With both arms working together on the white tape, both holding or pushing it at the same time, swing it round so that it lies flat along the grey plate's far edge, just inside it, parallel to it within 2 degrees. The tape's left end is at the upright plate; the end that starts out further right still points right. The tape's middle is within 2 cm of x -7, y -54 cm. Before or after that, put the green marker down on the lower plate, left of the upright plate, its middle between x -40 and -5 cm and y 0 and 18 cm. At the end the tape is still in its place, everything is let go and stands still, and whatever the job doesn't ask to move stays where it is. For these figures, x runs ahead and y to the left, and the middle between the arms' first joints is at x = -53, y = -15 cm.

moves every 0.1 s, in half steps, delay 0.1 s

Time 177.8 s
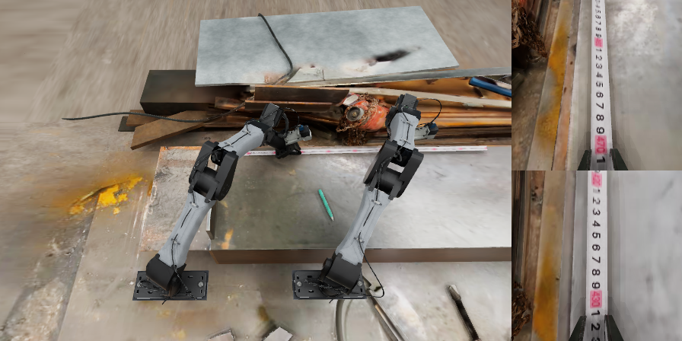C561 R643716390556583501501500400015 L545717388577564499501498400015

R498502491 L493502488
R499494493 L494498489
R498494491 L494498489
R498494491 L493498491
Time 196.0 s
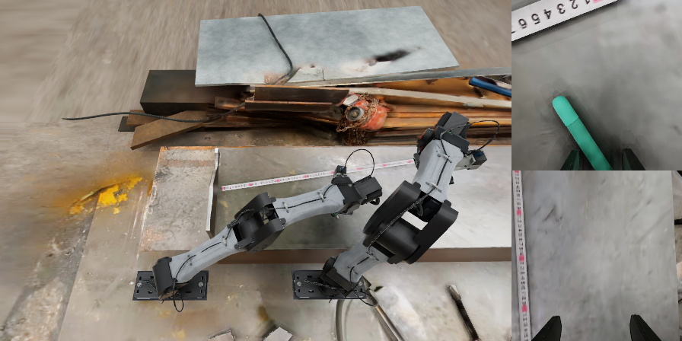C561 R633677339554584502502501400053 L566718339509592539598499481033

L491520502499500506467
L500500500500500500490
L500500500500500500491
L500502500500500500491
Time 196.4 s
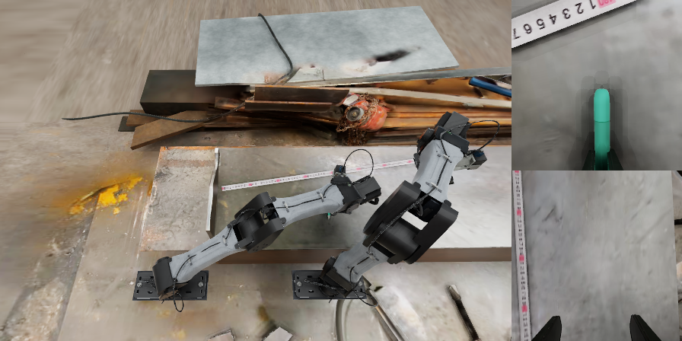C561 R633677339554584502502501400053 L565718340508591540598500481010

L500502500500500500491
L499496498
L497492500
L493476501
L487460500
L474440503
L462420504
L464412506
L475408504502500493491
L492418499503502490491
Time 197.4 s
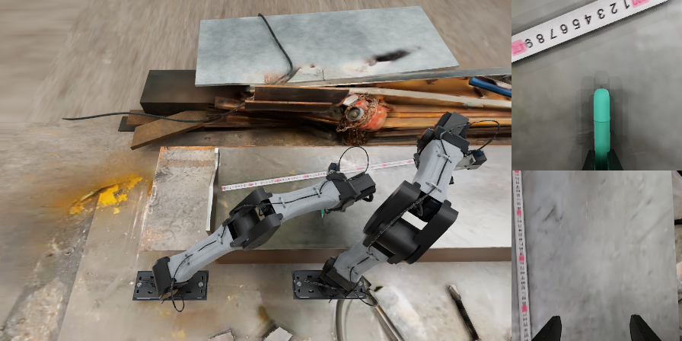C561 R633677339554584502502501400053 L559714341504592539598504482010

L499434496503502490491
L501446494503502490491
L502448496503500490491
L506442498503500490491
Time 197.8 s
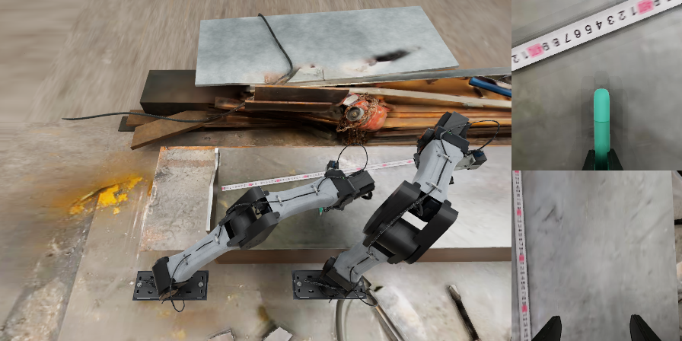C561 R633677339554584502502501400053 L557713340503592539598505481010

L510438500503500488491
L510442500503500488491
L510454500503500490491
L507476499501500494491
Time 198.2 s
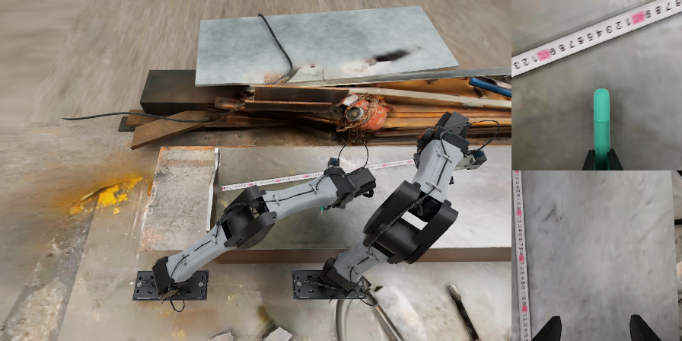C561 R633677339554584502502501400053 L558706341507591540598501481010

L506498498
L503506498
L503504498
L503506498
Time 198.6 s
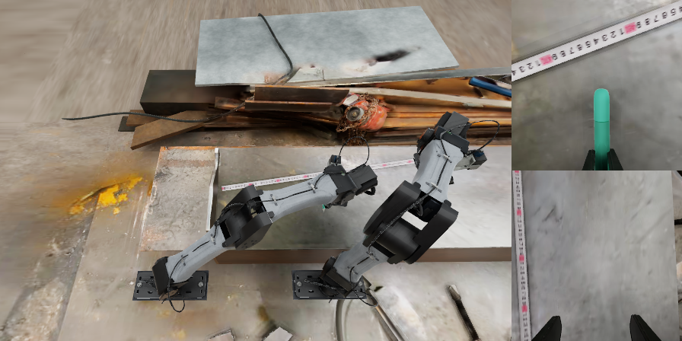C561 R633677339554584502502501400053 L558704341508591541598500481010

L502508499
L500510500
L499510498
L499510498
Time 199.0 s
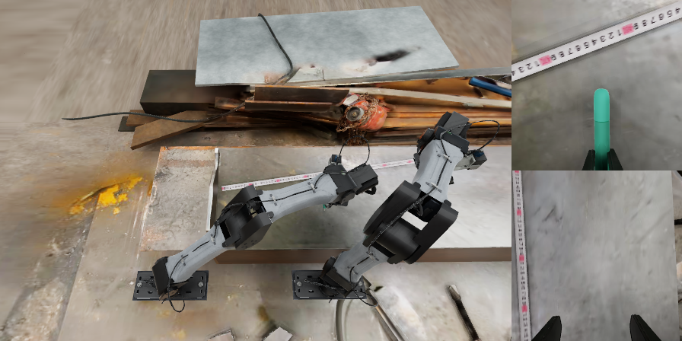C561 R633677339554584502502501400053 L559704341509591540598499481010

L499510498
L498510501
L486502508498502501491
L473496514498504501491
L450484524500508503491
L432460533501512502491
L430436537503514498491
L429430535505516496491
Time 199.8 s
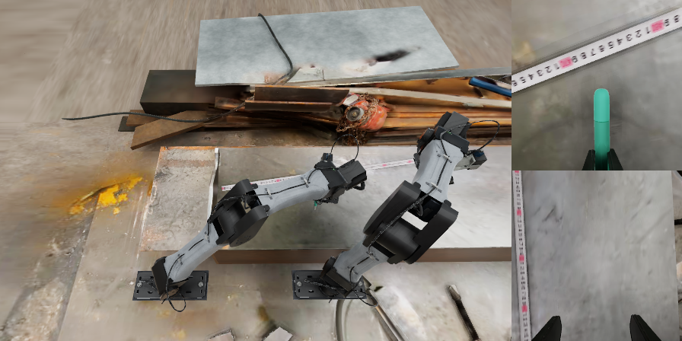C561 R633677339554584502502501400053 L550704346507592539598501480010

L428440531503518498492
L424454526501520502492
L444470516500516503492
L443470514500516500491
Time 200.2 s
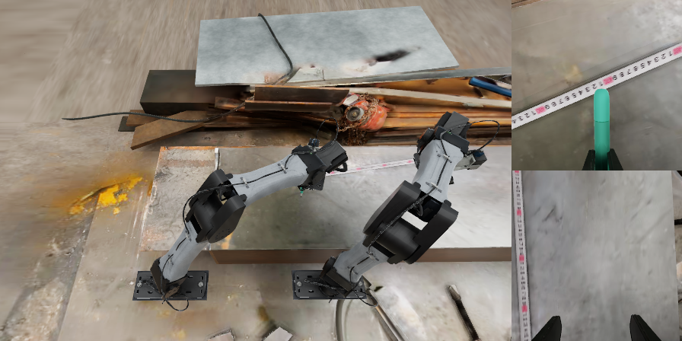C561 R633677339554584502502501400053 L539696352510592539597500475010

L435470515500518500492
L424464516500520500491
L441464516502516499492
L440468514502516499491
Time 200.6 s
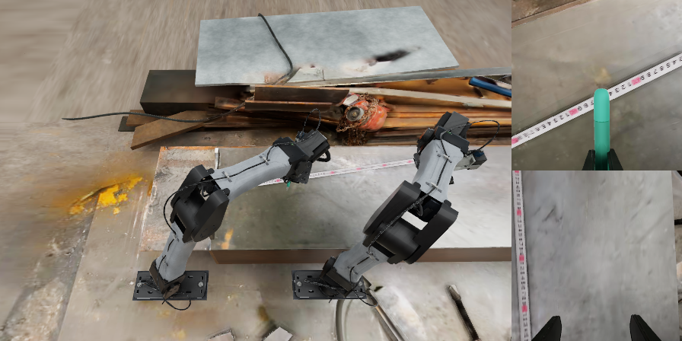C561 R633677339554584502502501400053 L528692356512592537596499471010

L434474513502518499492
L425474511500520500492
L440476511503516500492
L441476508504518499491
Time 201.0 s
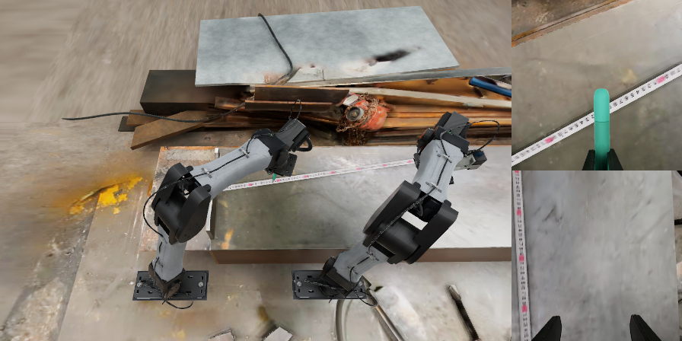C561 R633677339554584502502501400053 L517689360514592537594499467010

L432480507502518499492
L421482506500520500491
L439482507502516499492
L440484504502518499491
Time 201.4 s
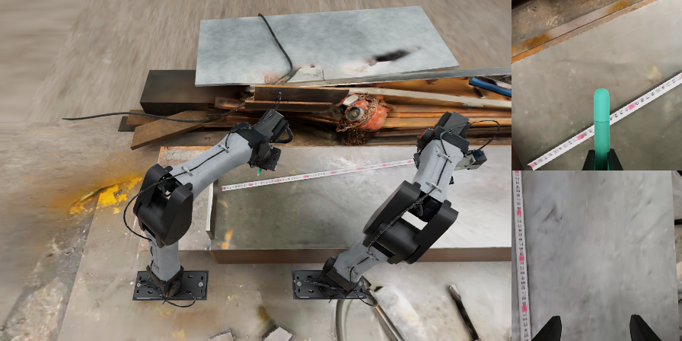C561 R633677339554584502502501400053 L505686363515592536593499463010

L436490502502520499492
L426490502502522499491
L443490502502518499492
L443492499502520499491
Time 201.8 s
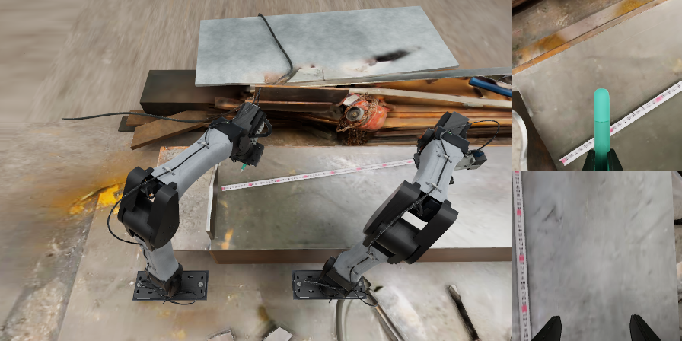C561 R633677339554584502502501400053 L494685366517592535591499459010

L436498496502520499492
L425500498502522499491
L443496499503518498492
L446500496503520498492
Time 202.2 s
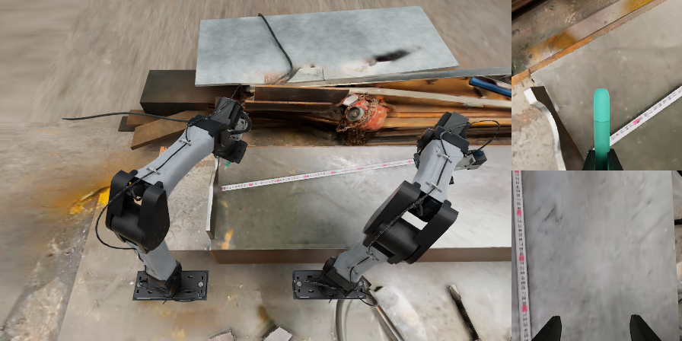C561 R633677339554584502502501400053 L482685368518592534589499454010

L441506496503522498492
L428508495503524498491
L445504495503520498491
L451510493503522498492
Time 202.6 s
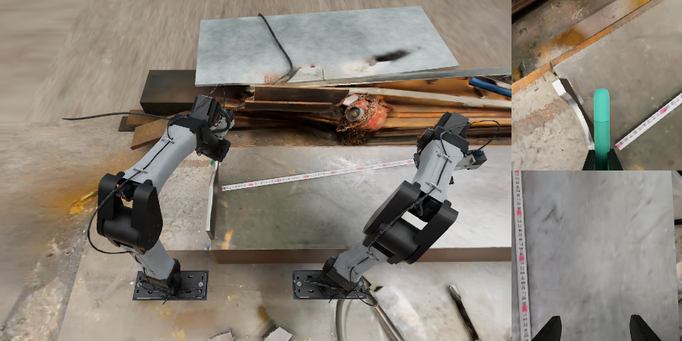C561 R633677339554584502502501400053 L470686369520592532587498450010

L445516492503522498492
L435524492503522498491
L451516493503520498492
L459524489503522498492
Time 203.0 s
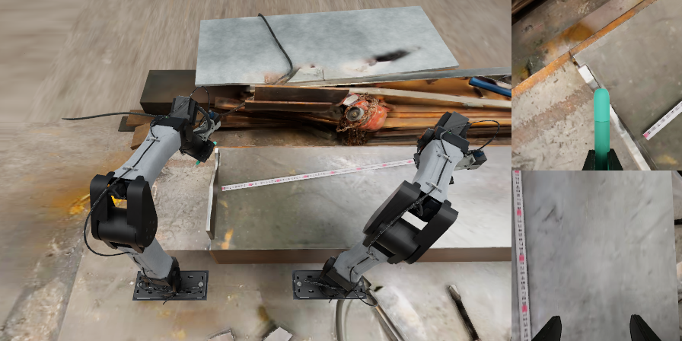C561 R633677339554584502502501400053 L459689370522592531584498446010

L454536490503522498492
L446552489502522496492
L460542488500518497492
L472558487498520497492
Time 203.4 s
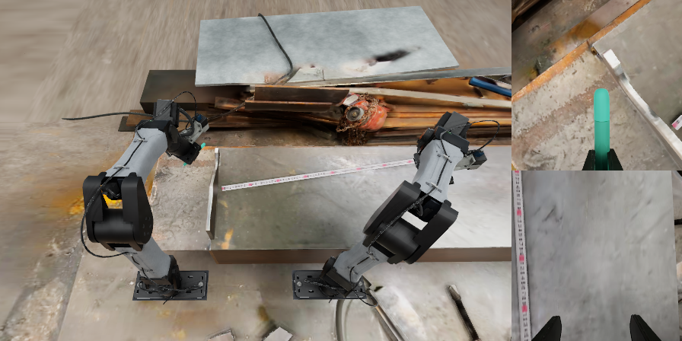C561 R633677339554584502502501400053 L450693371524591533581500442010

L475576487498522497492
L469594483495522497492
L478576479492518496492
L491570479495518497492
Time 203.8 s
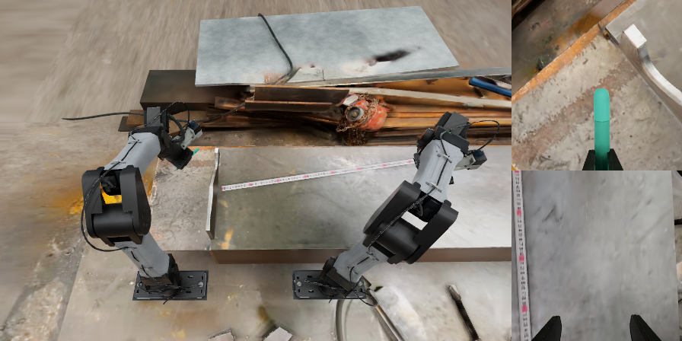C561 R633677339554584502502501400053 L444702371525592530577500437010

L500566484499516496492
L502574480496516495492
L500572477494512495492
L503554478494510495492
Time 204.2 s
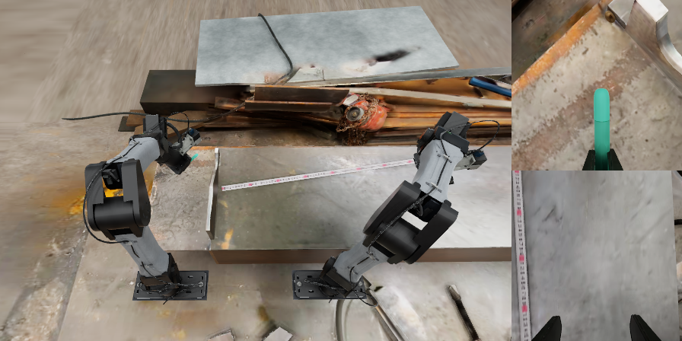C561 R633677339554584502502501400053 L442710371527591530574501433010

L507544479495510494492
L508540481496508495492
L508544481495506494492
L508544478494506495492
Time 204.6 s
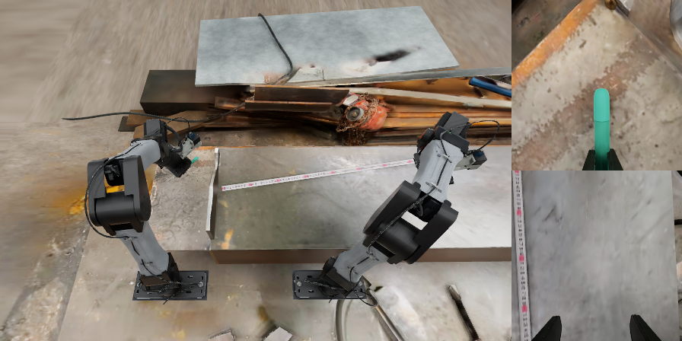C561 R633677339554584502502501400053 L442714371527591530573501431010

L508542478494506495492
L508536478495506494492
L507534479496504495492
L508536478495504494492
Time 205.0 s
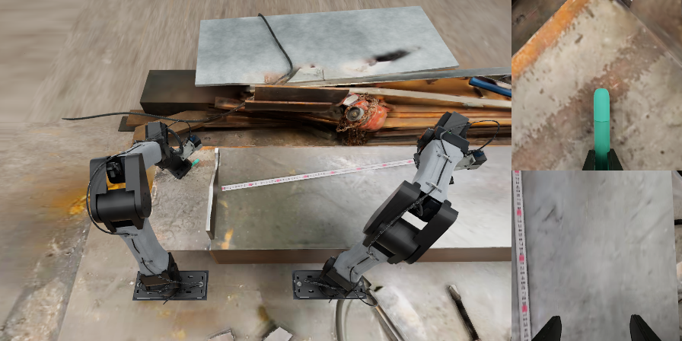C561 R633677339554584502502501400053 L442717371528591530572501431010

L508532478494504495492
L508528478494504495492
L508524478496504495492
L508522478496504495492
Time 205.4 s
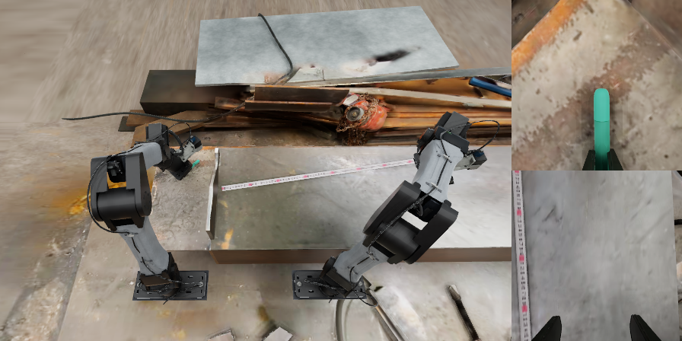C561 R633677339554584502502501400053 L442718371528591530572501431010

L508522478495504494492
L508518481496504495492
L506516485496504495492
L505510491
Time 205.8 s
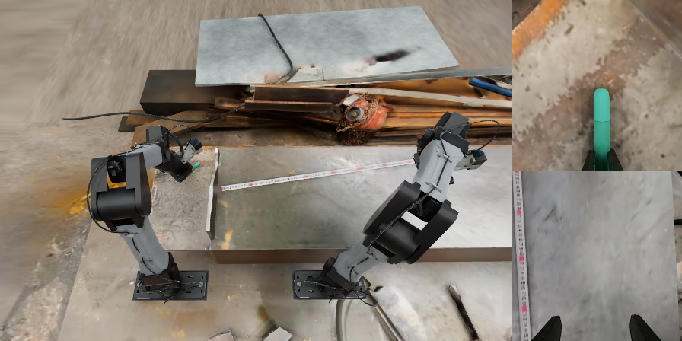C561 R633677339554584502502501400053 L443720369529591528572498430010

L503506495
L503506495
L502506496
L501506494
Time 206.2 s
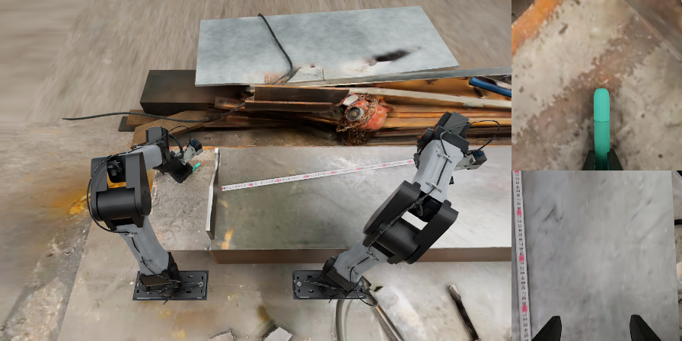C561 R633677339554584502502501400053 L443720369530591528571498430010

L501506494
L501506494
L501506494
L501506494
L499506496
L499506496
R502502506 L499506496498500501527
R503504510 L499504496498500501528
R504506515 L496504498497498502519
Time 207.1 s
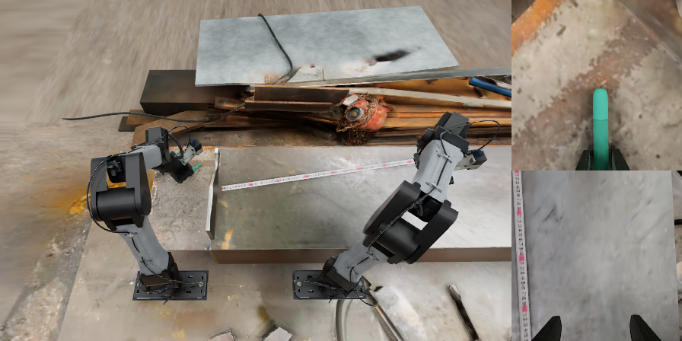C561 R633677339554584502502501400053 L444720369534590528570496429035

R508508519499498498500 L490504500498498507500
R510514533 L490498500498498507500
R513518546 L490490500499498506500
R513520556500496497500 L491468502499500506500
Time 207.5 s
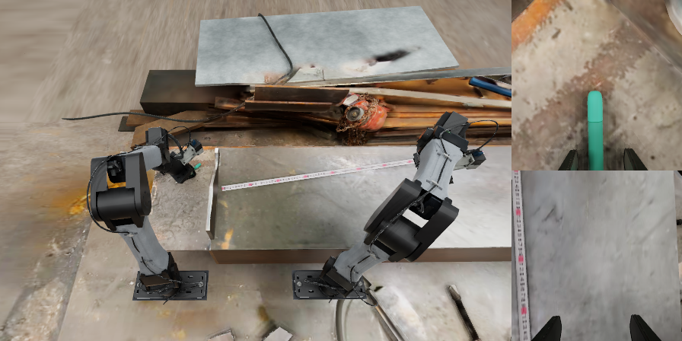C561 R634679341553585502503500400053 L444720369534590528570496429036

R513520559 L494444502501504504500
R512520557500496497500 L505416506507508502500
R513520559 L515390519516512500500
R509518551502498496500 L518376536524514499500
